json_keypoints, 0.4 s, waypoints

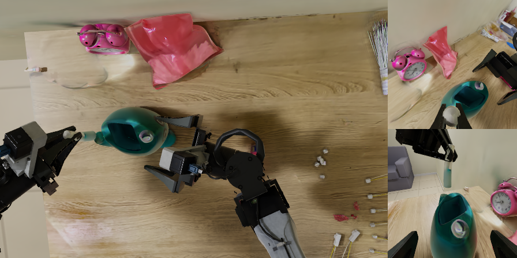R 337 206 116, -1 99 -16, 100 1 0, 92. L 329 339 183, 70 -54 -47, -48 -84 24, 13. Camera 480 134 809, -14 2 -99, 24 -97 -5
{"right": {"points": [337.6, 87.9, 134.1, 280.9, 206.2, 115.7, 392.9, 206.8, 115.4]}, "left": {"points": [244.8, 403.4, 239.2, 320.6, 324.7, 186.8, 336.8, 352.8, 178.7]}}

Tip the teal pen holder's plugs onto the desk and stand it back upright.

{"right": {"points": [337.4, 88.1, 134.2, 280.6, 206.3, 115.7, 392.8, 206.9, 115.4]}, "left": {"points": [243.5, 396.6, 227.5, 322.3, 323.8, 172.8, 331.8, 340.6, 167.8]}}
